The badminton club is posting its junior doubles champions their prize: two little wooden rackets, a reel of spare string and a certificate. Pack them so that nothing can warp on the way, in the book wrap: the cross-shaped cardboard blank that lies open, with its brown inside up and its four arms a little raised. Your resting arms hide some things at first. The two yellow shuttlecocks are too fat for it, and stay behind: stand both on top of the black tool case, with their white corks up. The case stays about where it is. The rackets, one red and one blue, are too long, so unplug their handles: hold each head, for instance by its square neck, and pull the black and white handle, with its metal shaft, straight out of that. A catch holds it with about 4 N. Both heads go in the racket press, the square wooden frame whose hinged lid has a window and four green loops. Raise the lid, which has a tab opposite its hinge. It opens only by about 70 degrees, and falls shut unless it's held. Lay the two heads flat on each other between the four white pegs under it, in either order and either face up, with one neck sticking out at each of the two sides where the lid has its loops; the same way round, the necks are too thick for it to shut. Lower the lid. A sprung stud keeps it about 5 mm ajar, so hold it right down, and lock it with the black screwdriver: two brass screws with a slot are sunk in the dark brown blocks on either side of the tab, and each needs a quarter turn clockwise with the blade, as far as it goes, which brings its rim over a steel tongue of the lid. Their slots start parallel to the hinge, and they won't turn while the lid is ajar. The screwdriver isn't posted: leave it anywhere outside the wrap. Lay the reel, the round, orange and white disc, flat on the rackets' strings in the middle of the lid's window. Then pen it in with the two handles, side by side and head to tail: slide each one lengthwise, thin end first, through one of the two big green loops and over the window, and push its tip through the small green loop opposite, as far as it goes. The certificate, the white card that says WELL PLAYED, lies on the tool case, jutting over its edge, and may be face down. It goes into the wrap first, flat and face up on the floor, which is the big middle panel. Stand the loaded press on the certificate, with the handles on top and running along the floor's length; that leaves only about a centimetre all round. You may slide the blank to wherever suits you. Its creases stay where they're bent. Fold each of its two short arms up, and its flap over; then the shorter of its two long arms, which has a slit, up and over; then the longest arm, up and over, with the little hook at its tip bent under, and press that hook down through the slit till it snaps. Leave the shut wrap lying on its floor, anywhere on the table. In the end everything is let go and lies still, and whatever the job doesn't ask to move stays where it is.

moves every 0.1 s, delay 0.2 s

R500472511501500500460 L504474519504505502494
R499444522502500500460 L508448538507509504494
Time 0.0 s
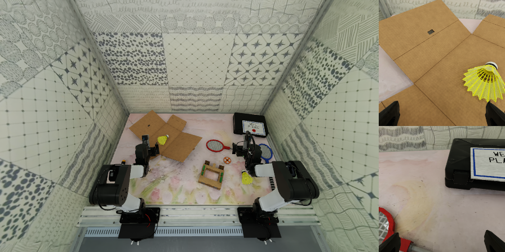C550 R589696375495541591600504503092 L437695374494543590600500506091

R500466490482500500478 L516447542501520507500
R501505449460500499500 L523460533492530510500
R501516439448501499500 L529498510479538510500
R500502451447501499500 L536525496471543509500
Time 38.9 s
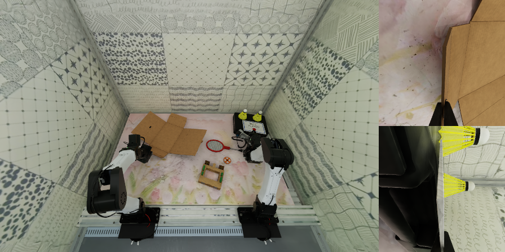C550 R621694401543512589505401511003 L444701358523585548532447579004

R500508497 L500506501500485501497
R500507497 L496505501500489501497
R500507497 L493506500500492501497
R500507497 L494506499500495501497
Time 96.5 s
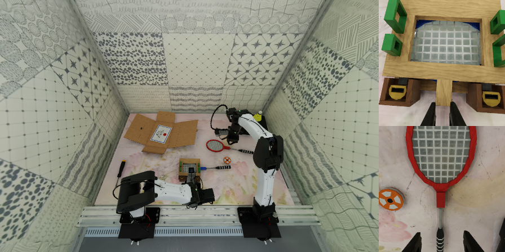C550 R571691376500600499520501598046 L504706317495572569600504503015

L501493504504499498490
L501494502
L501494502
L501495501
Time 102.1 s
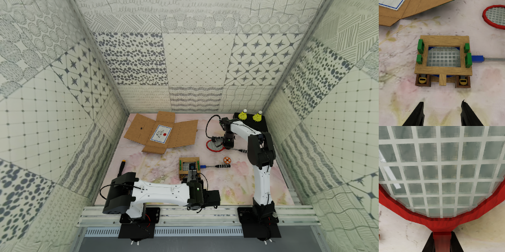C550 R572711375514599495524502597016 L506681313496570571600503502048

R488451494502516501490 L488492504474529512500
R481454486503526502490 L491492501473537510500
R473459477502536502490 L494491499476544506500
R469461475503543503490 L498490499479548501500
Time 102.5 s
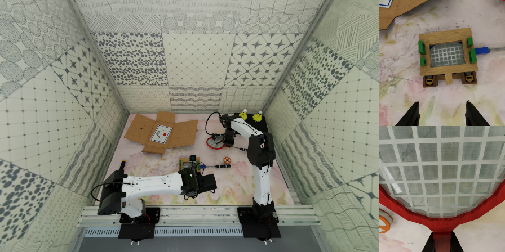C550 R570702374514599493534502594016 L501678317499584554598512483049

R467462476504547503490 L499490497485551497500
R467463477504550503490 L500491496489552494500
R467465478504551503490 L502495494494546493500
R466466478504552503490 L505496494496538493500
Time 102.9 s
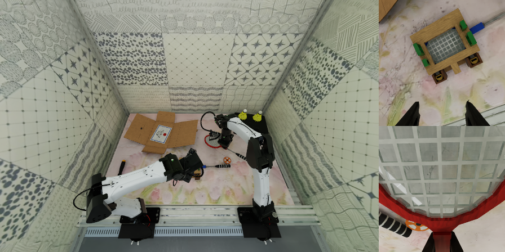C550 R561696366512599488568501573016 L496674319515593533583507445049

R466470478504552503490 L510498493499527493500
R466473478504552503490 L511498495500517494500
R466477478504552503490 L511499496501510494500
R467480477503552503490 L510498499501506494500
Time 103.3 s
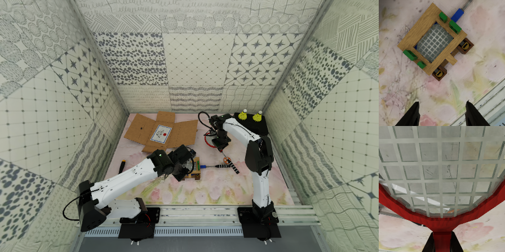C550 R551692359507599486594499534016 L494674318525594523565502424049

R468484477503552502490 L509497500501504494500
R467486479504552502490 L508497501501502494500
R466487481504552503490 L506497501501501495500
R465487483505552503490 L504498502501500497500
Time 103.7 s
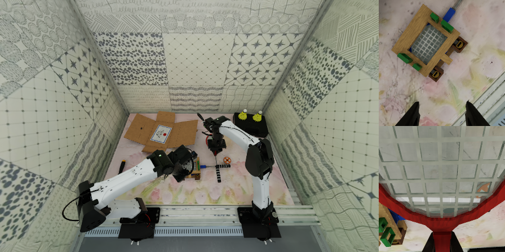C550 R541690350502599484599496488016 L496674317528594522561500421049

R466487484505552504490 L503499501
R466487485505552503490
R472487489505544504490
R477487494505536504490
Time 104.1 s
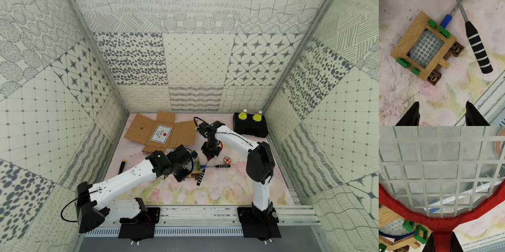C550 R531690342497599486583495444016 L497673318531592523561499421049

R486487499504524504490
R492487502504515504490
R495487503504508504490
R496487503504504504490
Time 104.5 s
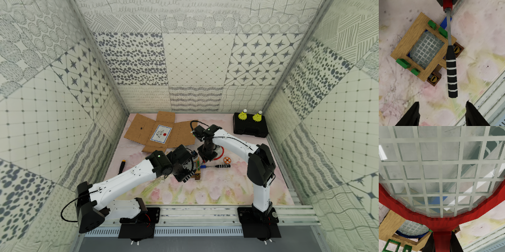C550 R526690340494599489564495424016 L497673318531592523561499421049

R497487503504502504490
R497487502504501504490
R498489502503501503490
R498493501
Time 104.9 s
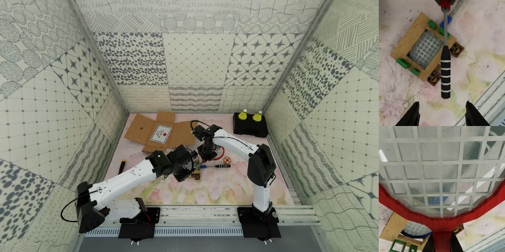C550 R525688341492599491562498421016 L497673318531592523561499421049

hold
hold
hold
L501508501500500500495
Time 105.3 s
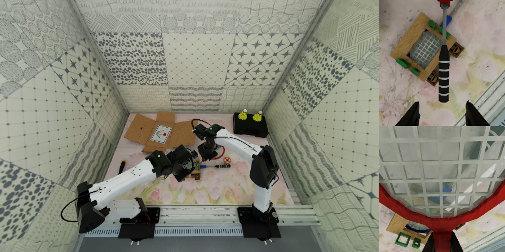C550 R525686341490599492561500421016 L497673318531592523561499421049

L504515503501500499495
L509526507502499497500
L515530511504498495500
L519528514505498494500
L521523516505499494500
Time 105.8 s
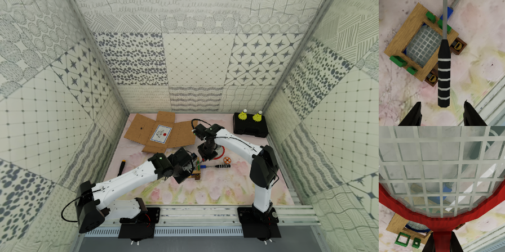C550 R525686341490599492561500421016 L496682317529593522562499421045

L519514517505499495500
L517508515504499495500
L512502511504500496500
L508500508503500497500
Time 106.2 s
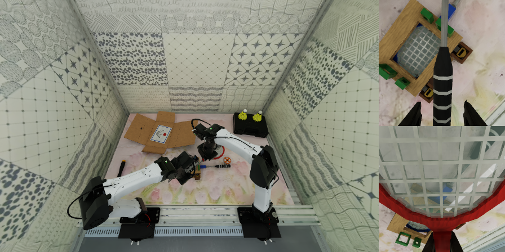C550 R525686341490599493561500421016 L500690320531592524562499422045

R501502500 L506499505502500498500
R501502500 L505499505
R501502500 L504499504
R501502500 L504500504
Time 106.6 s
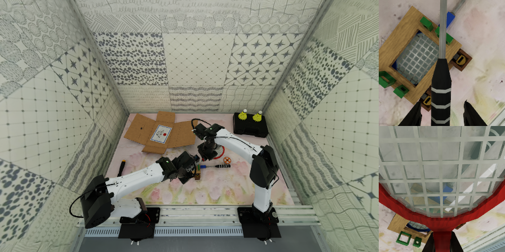C550 R525686341490599493561501421016 L501690321533591525562499422045

R501502500 L503499503
R501502500 L502499503
L501499502
hold
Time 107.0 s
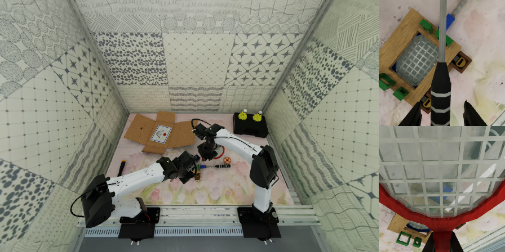C550 R525686341490599493561500421016 L502690321533591525562499422045

hold
hold
L500499501500500500463
L500499501500500500463
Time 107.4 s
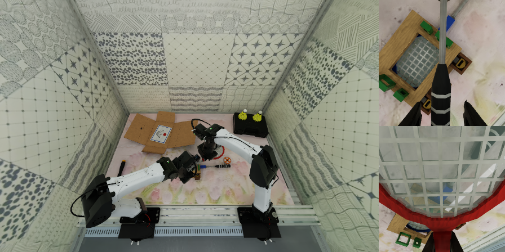C550 R525686341490599493561500421016 L502690321533591526562499422045

L500499500500500500481
L500499500500500500491
L500499500500500500491
L500499500500500500491
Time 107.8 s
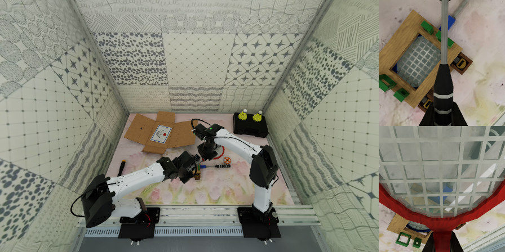C550 R525686341490599493561500421016 L502690322533591526563499422017

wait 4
R500500499500500500530
R500500499500500500530
R500500499500500500521
L502498501
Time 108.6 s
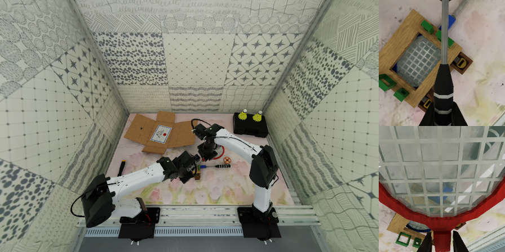C550 R525686341490599493561500421044 L502690321532591525563499422017

L503497502
L502497502
L503497502
L502498501
R500492500 L502498501
R500484500 L502499501
R500473500 L499499499499501501490
R500464500 L496499497498501503490
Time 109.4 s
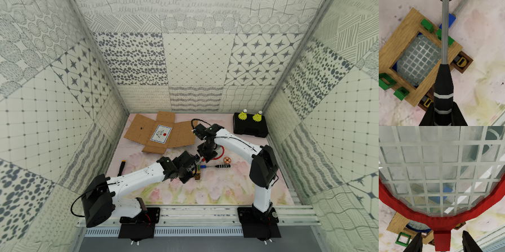C550 R525686341490599492561500421044 L502690321532591525563499422017

R501472499 L490500492495502506490
R503483496 L483502487492504510490
R504495495497500498500 L468504484491506511490
R503498496498500498500 L455505483491507511490
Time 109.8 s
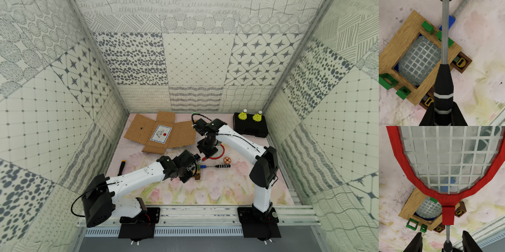C550 R524676342488599494561503421044 L501688321530592524562500421017

R501498499 L438504483493509508490
R500498500 L427503481495511505490
R500498500 L419505479495512504490
R499498501 L419506478494514504490
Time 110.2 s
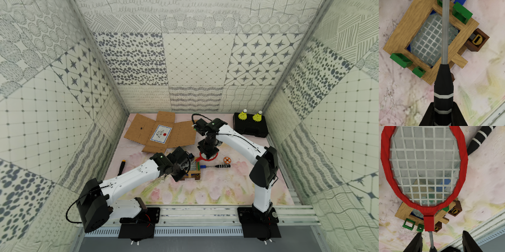C550 R525676341490599493561501421044 L485687321525595520561501420017

R496499501502498499500 L421508477493515503490
R493501502504497499500 L424509475492517502490
R488506494512490492488 L428509473492519500490
R484511489519484486488 L434508473492522498490
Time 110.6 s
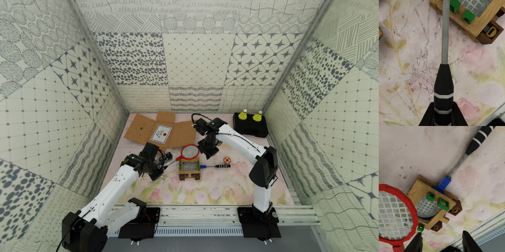C550 R524676341490599493562501421044 L455686322520596521562505422017

R480516484526479481494 L439505476493523496490
R482516484531478480500 L443500482496524494490
R484513488537478481500 L460497487499523493490
R484510491540478484500 L476497488500521492490
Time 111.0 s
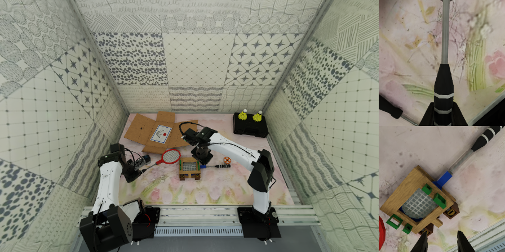C550 R517682331506599509579501438033 L425688319516598514559501419017

R482504493543479488500 L500499489499517491490
R479499495545479492500 L513499489498512490490
R476496495547480497500 L520500490498507490490
R474495493548480500500 L521499490498504489490
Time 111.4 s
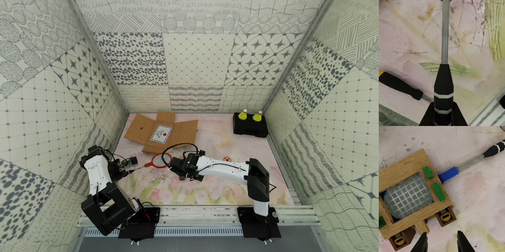C550 R512691321517588544594500465033 L414688318516598512546503411017

R477495492547479501500 L520499491497502489490
R480494490547479500500 L521499491497501489490
R487493494540483498500 L519499491497500490490
R492492497534486496500 L514500493497500492490
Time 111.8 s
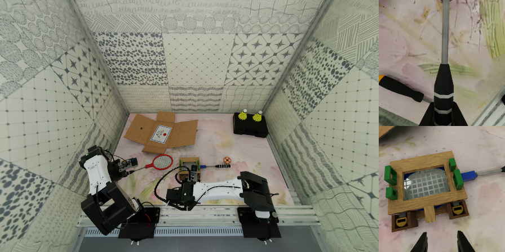C550 R507695314505563577600503491033 L416688317519597512543502410017

R495490503523492498500 L510500494498500495490
R498489506516496499500 L506501496498500497490
R497490506511499501500 L503501497
R499493504508499500500 L501502498
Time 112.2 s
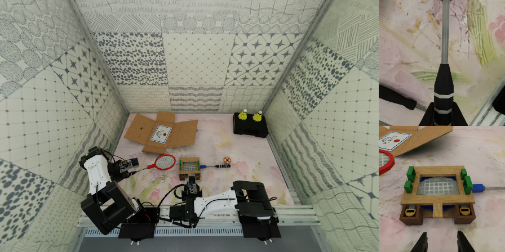C550 R505695312497545589600500503033 L419687316526596510543498410017

R500495503506499500500 L500502499
R500495503506499500500 L500502499
R501496502505500500500 L500502499
R502498501
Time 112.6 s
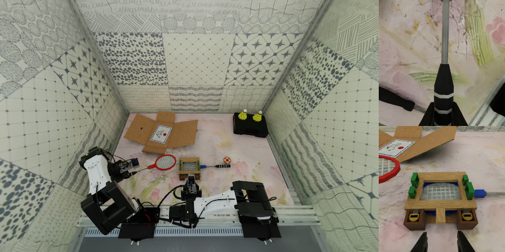C550 R505694313496541591600501504033 L419687316526596510543498410017

hold
hold
R501502499
R501502499
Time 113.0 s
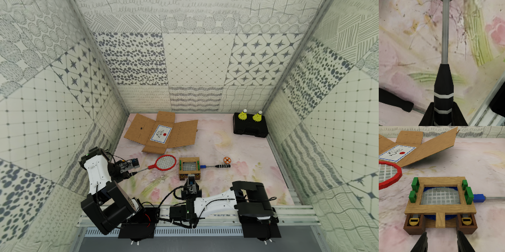C550 R505693313496538593600500504033 L420687315526596509543497410017

hold
hold
hold
hold
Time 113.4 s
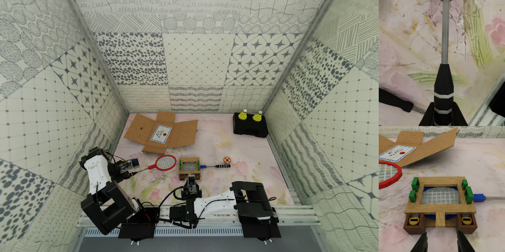C550 R505693313496537593600501504033 L420687315527596509543497410017

hold
hold
R500506503
R499512507
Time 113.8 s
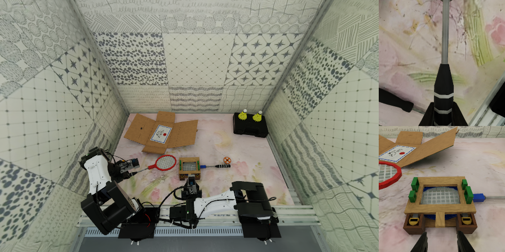C550 R505693313496537593600501504033 L420687316526596510543497410017

R497521514501500500500
R494527521502500500500
R492524526
R490516528502500502500
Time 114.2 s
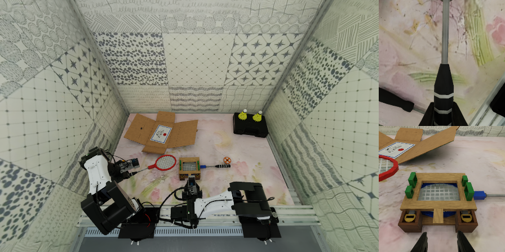C550 R506699315496537593600498505033 L420687316526596510543497410018

R488506523502500504500
R488501518502499504500
R491500513501499503500
R494500510
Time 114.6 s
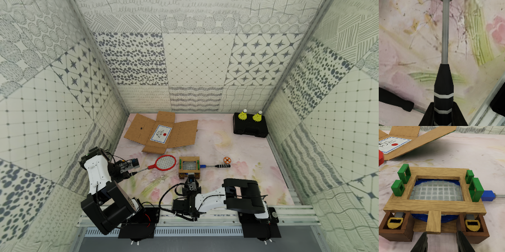C550 R505704321497536593600498505033 L419687316526596509543497410018

R495498507
R495498505
R497499505
R497498505
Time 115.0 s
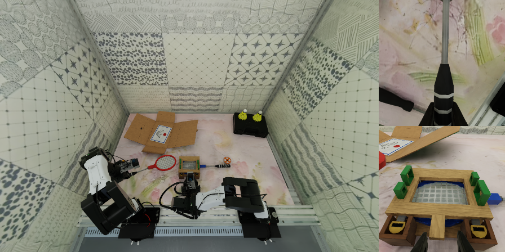C550 R504705322496536593600498505033 L419687316526596509543497410018

R498499504
R499499502
R499499501
hold
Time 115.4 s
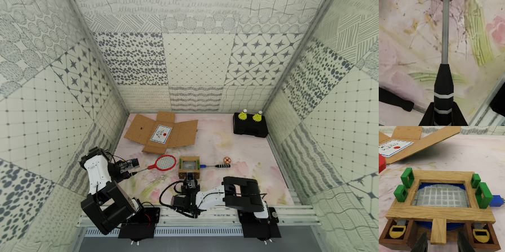C550 R504704324496535593600499505033 L419687316526596509543497410018

hold
hold
hold
R499499501499502501500
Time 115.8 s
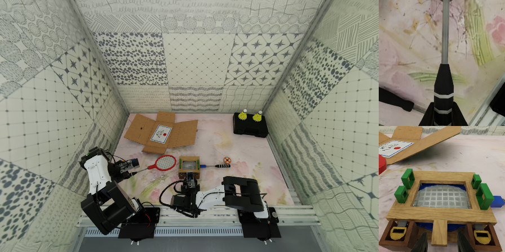C550 R504704324496535594600499505033 L419687316526596509543497410018

R498499502499503501500
R497499505500505501500
R496499507500505502500
R498501506500504501500
R500501504500503501468
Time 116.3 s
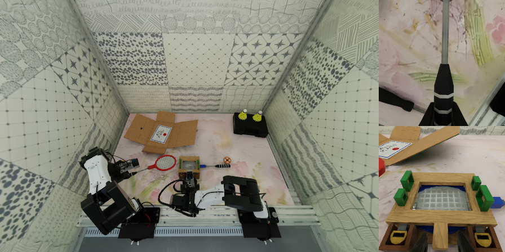C550 R503704325498536593600500502033 L419687316526596509543497410018

R499500502500502501468
R498500501500501501486
R498500501500501501486
R498500501500501501486
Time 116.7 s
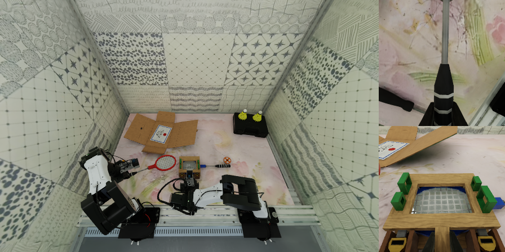C550 R504704326500536593600499500016 L419687316526596509543497410018

R498500501
R498500501
hold
hold
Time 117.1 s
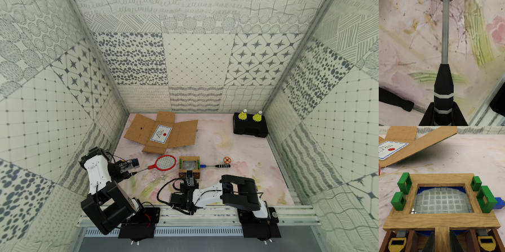C550 R503704326501536593600499500016 L419687316526596509543497410018

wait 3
R499497500498500501490
R500495499495500501490
R501489498489500501490
R502483496483500501490
R504478495478499501490
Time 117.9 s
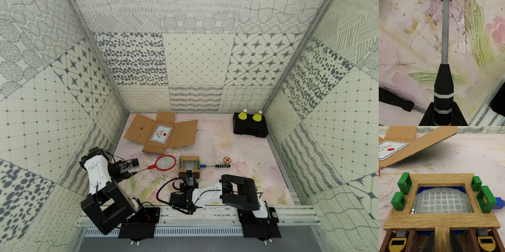C550 R503704326501537593600499499016 L419688316526596509543497410018

R505476494476499501490
R506477493476499500490
R506478492477498500490
R507478492477498500490
